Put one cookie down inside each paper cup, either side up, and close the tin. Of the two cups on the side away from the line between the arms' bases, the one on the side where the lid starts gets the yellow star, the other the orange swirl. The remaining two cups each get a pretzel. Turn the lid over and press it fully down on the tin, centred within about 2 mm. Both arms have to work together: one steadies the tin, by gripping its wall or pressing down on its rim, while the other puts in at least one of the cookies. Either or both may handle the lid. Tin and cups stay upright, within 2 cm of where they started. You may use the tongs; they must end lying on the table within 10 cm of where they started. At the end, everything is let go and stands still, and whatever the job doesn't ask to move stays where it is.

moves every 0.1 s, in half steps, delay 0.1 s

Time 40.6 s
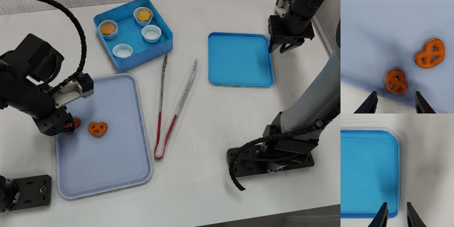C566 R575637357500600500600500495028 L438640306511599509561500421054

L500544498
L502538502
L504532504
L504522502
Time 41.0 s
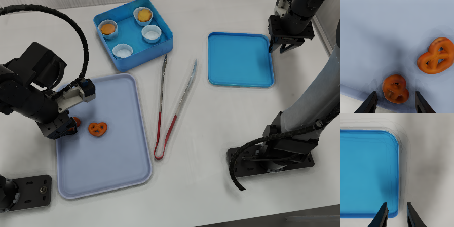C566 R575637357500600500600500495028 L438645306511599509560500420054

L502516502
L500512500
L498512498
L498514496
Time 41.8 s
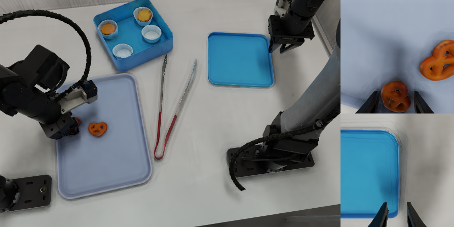C566 R575637357500600500600500495028 L438647306511599508560500420051

hold
hold
L498500498500500500460
L498500498500500500460
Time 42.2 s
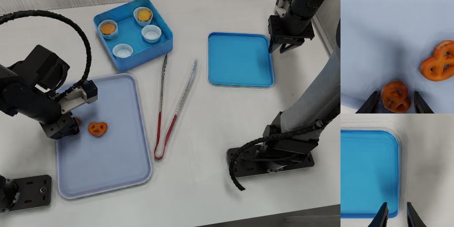C566 R575637357500600500600500495028 L438647306511599509560500420037

L500500498500500500464
L500500498500500500464
L500500500500500500464
L500474500
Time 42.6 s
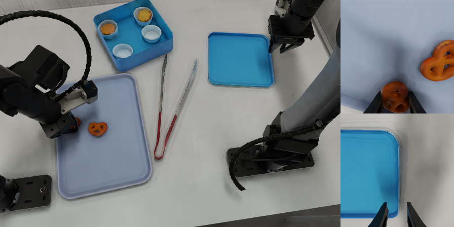C566 R575637357500600500600500495028 L438647306511599509560500420037

L500450500
L507404511502500498490
L513366524504500496490
L530368554
L537392567498504500490
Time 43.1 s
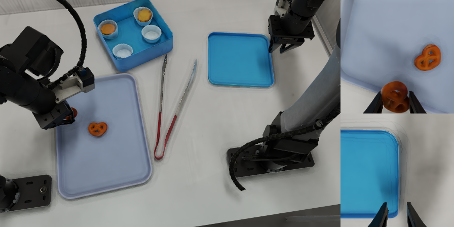C566 R575637357500600500600500495028 L441630311514598513560502420037

L541440579494506503490
L545472586491506505490
L550486592494506503490
L555484603498508500490
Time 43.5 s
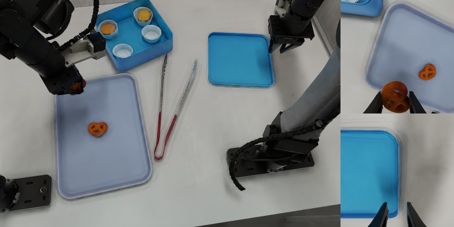C566 R575637357500600500600500495028 L449624325511599509557501418037

L556484609500508498490
L556484609500508498490
L556488605498506498490
L555492599498506500490
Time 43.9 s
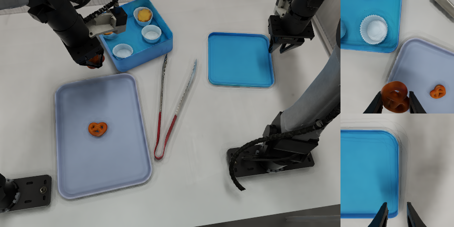C566 R575637357500600500600500495028 L459623344511599510554502416037

L548500590496506500490
L543508583496506500490
L530524558496504500490
L520538538494504499490
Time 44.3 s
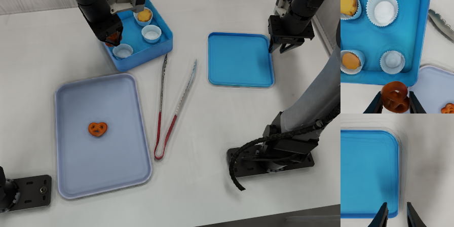C566 R575637357500600500600500495028 L467625359512599510552503415037

L508528515494502499490
L507512511
L507496511
L507490511
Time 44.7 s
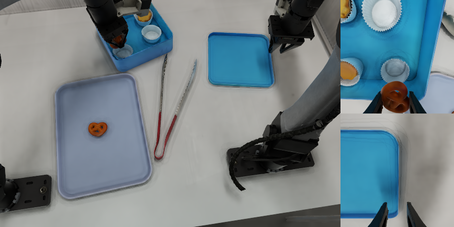C566 R575637357500600500600500495028 L467630360510599507551501414037

L507490511
L505492509
L505496507
hold
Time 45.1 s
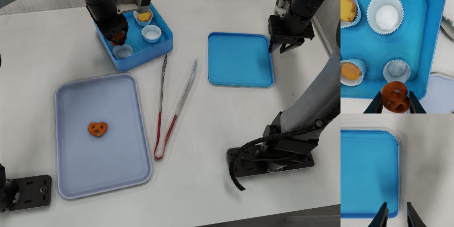C566 R575637357500600500600500495028 L468628361512599508551501414037

hold
hold
hold
hold
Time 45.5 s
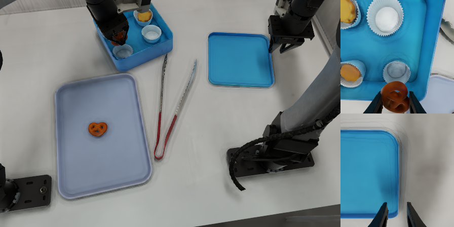C566 R575637357500600500600500495028 L468629361512599507551500414037

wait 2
L504518502
L506536503
L506556503
L504570500
L504564498
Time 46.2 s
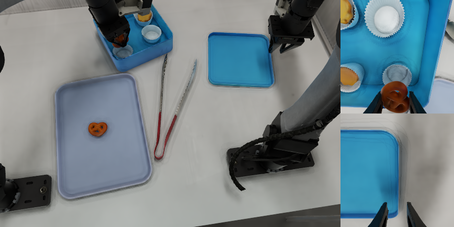C566 R575637357500600500600500495028 L468634361512599507551500414037

L506552501
L506530503
L506516501
L504512498502500498514
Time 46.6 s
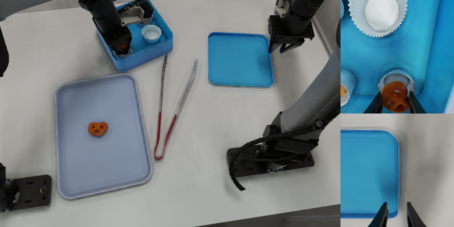C566 R575637357500600500600500495028 L469639362512599507551500414037

L502512496500500500506
L501512494500500500505
L501510494
L501508492
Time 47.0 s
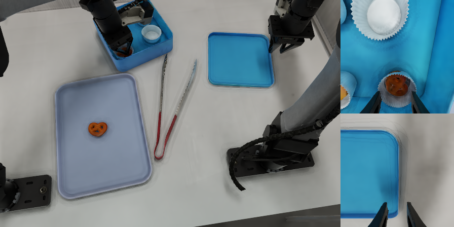C566 R575637357500600500600500495028 L469641362512599507551500414043

L500502496
hold
L500478502
L500458500
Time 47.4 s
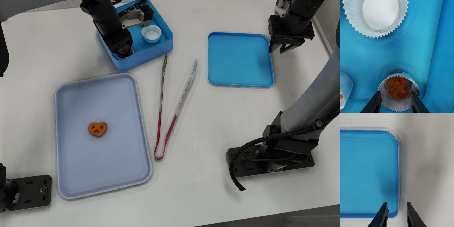C566 R575637357500600500600500495028 L468642362512599507551500414043

L502420500502500498500
L504382502506500497500
L497378473509508491500
L487388438507514489500
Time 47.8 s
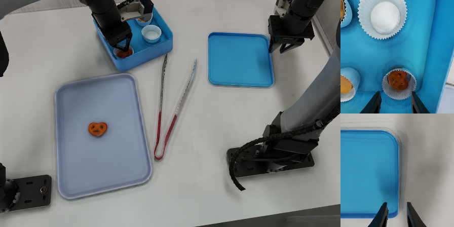C566 R575637357500600500600500495028 L469632363513599509551501414043

L477420405505522489500
L480452395506528487500
L484480392508532485500
L488490394510534483500
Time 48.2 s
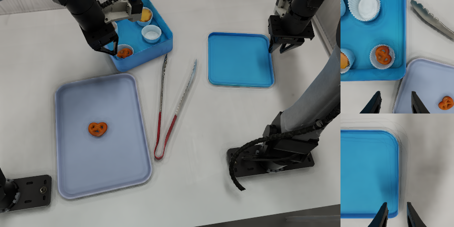C566 R575637357500600500600500495028 L463625345518598506542498409043

L490492394512536479500
L492492394515538476500
L493502388515540474507
L493512384513542473507
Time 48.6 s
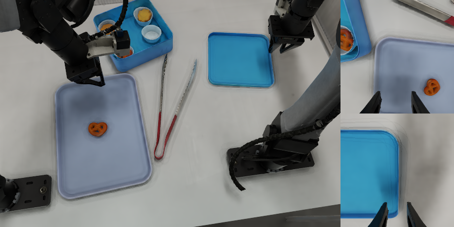C566 R575637357500600500600500495028 L458627324526596504526497404045

L495528387513542475509
L496538393511540475506
L502546430510530479500
L508546463510520483500
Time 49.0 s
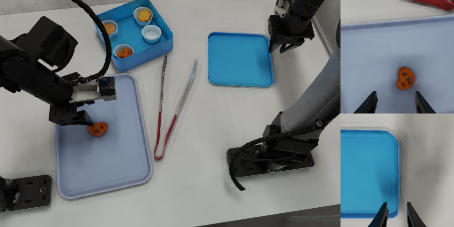C566 R575637357500600500600500495028 L454636304534594499508496400055

L519524496510512485500
L521504508510508487500
L520490514509506489500
L513492508505504493500
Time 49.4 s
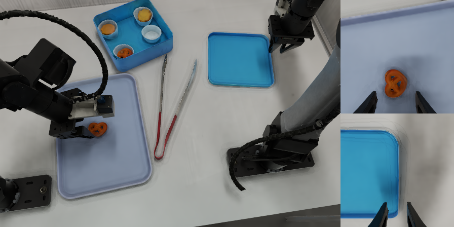C566 R575637357500600500600500495028 L455640303538592501505499400055

L510494503503504494500
L506496501
L504496498
hold
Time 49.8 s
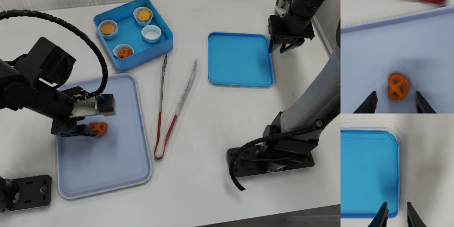C566 R575637357500600500600500495028 L456639304540591501503500400055

hold
hold
L500512498500496500500
L502526496500492500500
L500536498500492500500
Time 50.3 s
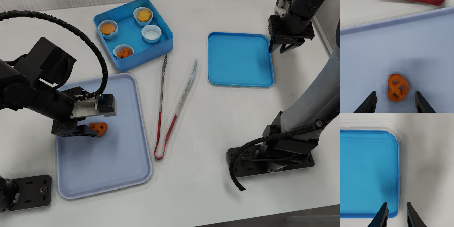C566 R575637357500600500600500495028 L456641303541591501502500400055

L500536502500492500500
L501530508500492500500
L501524510502492500500
L501516508502494502500
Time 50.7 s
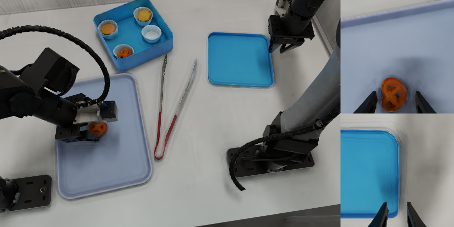C566 R575637357500600500600500495028 L456645302541591501504500400055

L499512506
L497508506
L495508506500494504500
L494508503498494504500
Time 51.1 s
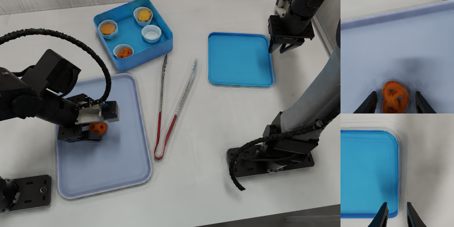C566 R575637357500600500600500495028 L457646303542591502504501400055

L494508503498494504494
L494506503500494504494
L496504504
L496504504
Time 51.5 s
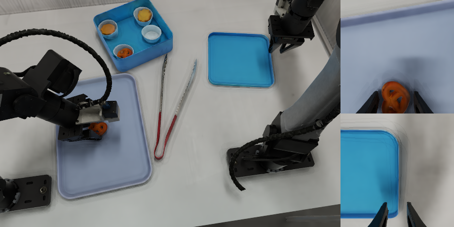C566 R575637357500600500600500495028 L457646303541591502506500400049

L496502502
hold
L498502500500502500460
L498502498500502500460
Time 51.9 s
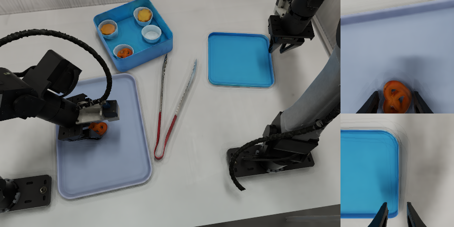C566 R575637357500600500600500495028 L456647303540591503507500400036

L500500498500502500465
L500500498500502500465
L500500498500502500465
L500476500
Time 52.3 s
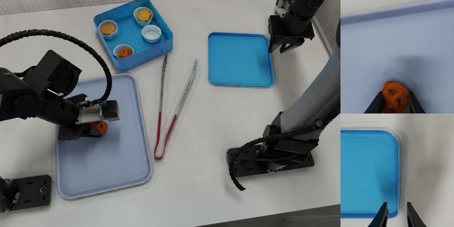C566 R575637357500600500600500495028 L456647303540591503507500400036

L502452500
L505406509500500498490
L514366522505498494490
L528368556505494494490
L532392576498490498490
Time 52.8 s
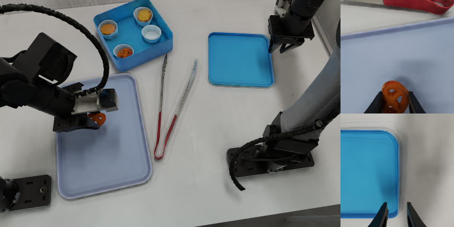C566 R575637357500600500600500495028 L459630308543590507507504400036

L535440595492486503490
L538472605492484503490
L544486612494482501490
L547484620498480500490
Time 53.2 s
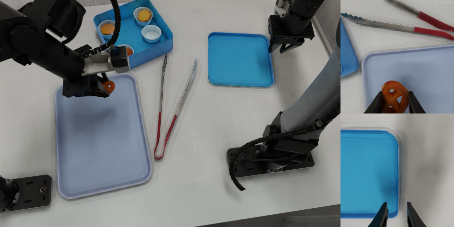C566 R575637357500600500600500495028 L466625324541591506513501401036

L550480628500478498490
L549480630500478498490
L546484628500478500490
L544486624500478502490
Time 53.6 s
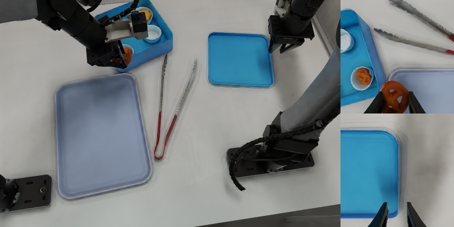C566 R575637357500600500600500495028 L476624345541591510522501403036

L539488615498480502490
L536490607498480502490
L527494596496480502490
L522496585496482504490
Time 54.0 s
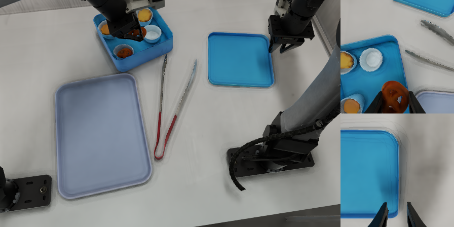C566 R575637357500600500600500495028 L484623364540590515530502405036

L520504575496484504490
L516512568494484503490
L508528549494486503490
L502540534494488503490
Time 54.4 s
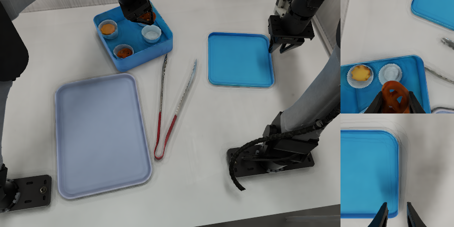C566 R575637357500600500600500495028 L489625376539590517536502407036

L494532515494492503490
L496512514498494502490
L496494514
L496488514
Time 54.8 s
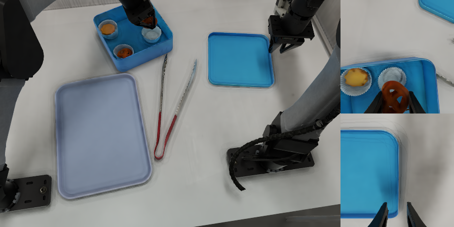C566 R575637357500600500600500495028 L489630377537592514537499407036

L497490512
L497490512
L497492510
L497498506
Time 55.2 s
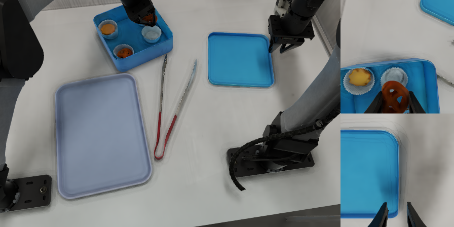C566 R575637357500600500600500495028 L489628378538591516538501408036

L498506502
L500506500
L500504500
hold
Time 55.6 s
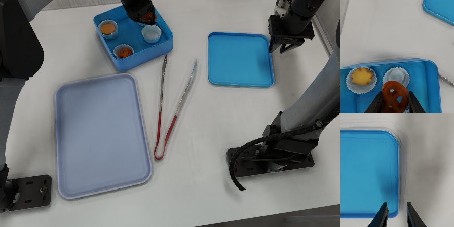C566 R575637357500600500600500495028 L489629378537592516539500408036

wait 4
L506518503
L510538503
L510558503
L508576501
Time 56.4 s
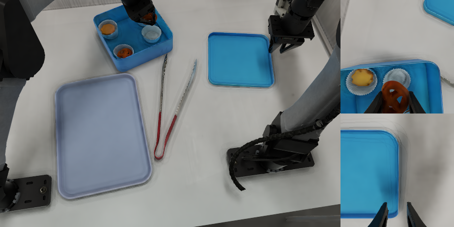C566 R575637357500600500600500495028 L489631379537591517539501408036

L506570499
L508554501
L510530503
L510516503
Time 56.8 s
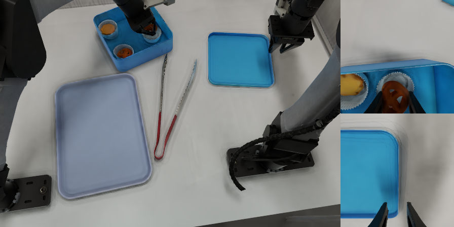C566 R575637357500600500600500495028 L489639378537592515539500408036

L508510501502500498514
L506512497500500500506
L505514494500502500505
L503512494
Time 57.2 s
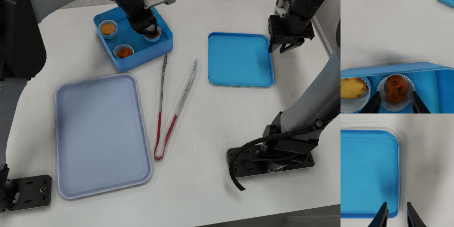C566 R575637357500600500600500495028 L489639379538591517540501408042

L500510496
hold
hold
L500480498
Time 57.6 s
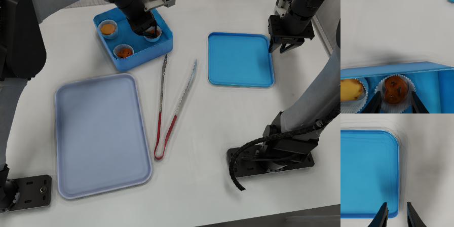C566 R575637357500600500600500495028 L489641379537591517540501408042

L498462498
L496422496502500498500
L496384498504498496500
L480376484503488492500
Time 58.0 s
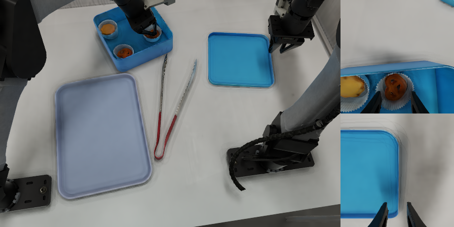C566 R575637357500600500600500495028 L489636379537591516540500408042

L461376469501478488500
L445396453498468486500
L438410459500460482500
L433422466503452478500
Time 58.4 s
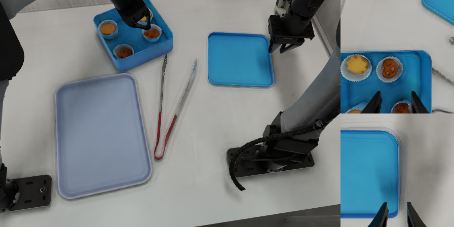C566 R575637357500600500600500495028 L482625371537591518550496413042

L429432468503448476500
L425432465503444476500
L423428465505440474500
L420424463507438473500
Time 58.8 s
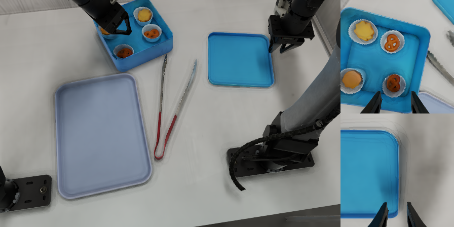C566 R575637357500600500600500495028 L469621362538589523570488430042

L416426460507436473500
L414430460509434473500
L412434462511434473500
L412440460513436473500
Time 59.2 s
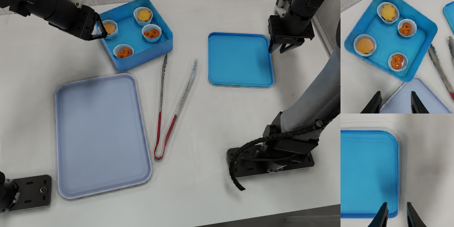C566 R575637357500600500600500495028 L455615352538585536587480455042

L412442460513436475500
L410444459515436476500
L408444457515436476500
L407448455515436478500
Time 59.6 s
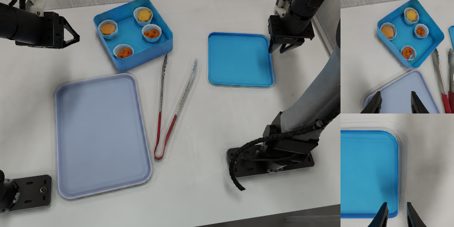C566 R575637357500600500600500495028 L441609343534580550594471483042

L407450453513436477500
L418458458510444481500
L428470460506452483500
L455484475503468490500
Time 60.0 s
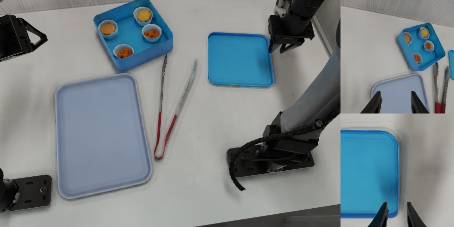C566 R575637357500600500600500495028 L429603336525573564592461507042

L474492483501482494500
L489496493500490498500
L491494495500494500500
L491494495
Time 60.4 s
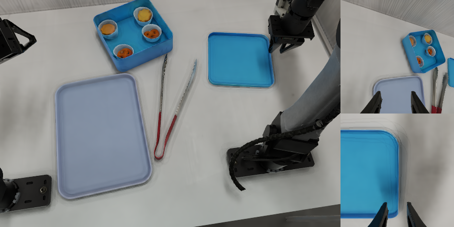C566 R575637357500600500600500495028 L427603335523573565590459514042

L492492497
L492492497
L494490499
L496492500
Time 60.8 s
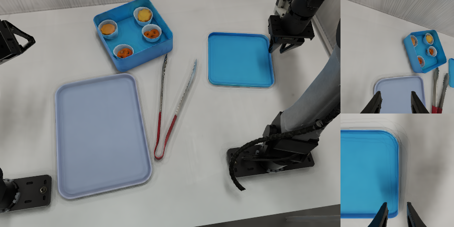C566 R575637357500600500600500495028 L426602334522573565590460515042

L500494502
L500496502
L502496502
L502496502
L502496502
L502496502
L502496502
L502496502
L502496502
hold
R502518500500502498500
R504538498
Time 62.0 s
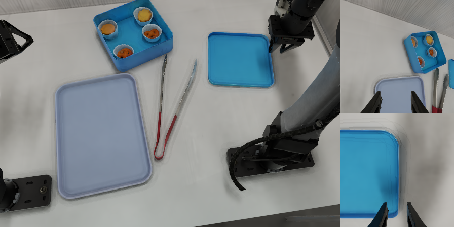C566 R575637357500600500600500495028 L425602334521572566590460515042

R504552498
R504558498
R504550502
R506542503
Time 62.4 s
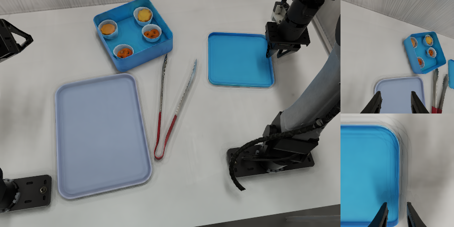C566 R575644356500600500600500495028 L425602334521572566590460515042

R504528502500502498486
R504520500498502498486
R504516496496502500492
R503514494
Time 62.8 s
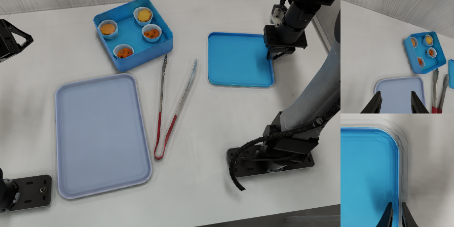C566 R575645357501600502600499495015 L425602335521572566590460515042

R503514494
R503514494
R502510496496502500486
R502506496498502498486
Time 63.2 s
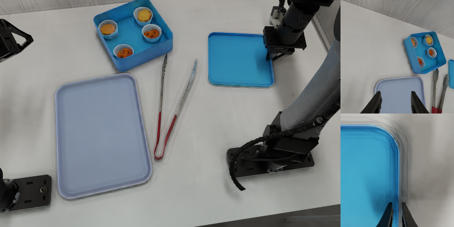C566 R576647357501600500600499495004 L425602335521572566590460515042

hold
hold
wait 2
R502480498 L525498489501498488500
R502456498 L553496478503496474500
